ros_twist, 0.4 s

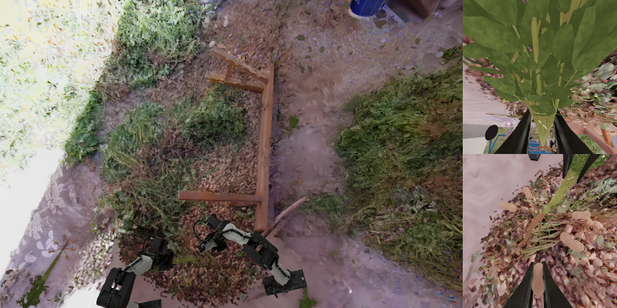R 216 -23 128, -38 47 -80, 90 40 -19, 12. L 204 187 78, -8 -41 -91, 99 -15 -2, 32. Camera 70 -101 1520, 44 -8 -89, -18 -98 0

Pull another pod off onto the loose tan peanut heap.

right_twist: {linear: {x: -0.001, y: -0.001, z: 0.001}, angular: {x: 0.00, y: 0.00, z: 0.00}}
right_gripper: {position: 0.010}
left_twist: {linear: {x: 0.000, y: 0.000, z: 0.000}, angular: {x: 0.00, y: 0.00, z: 0.00}}
left_gripper: {position: 0.000}
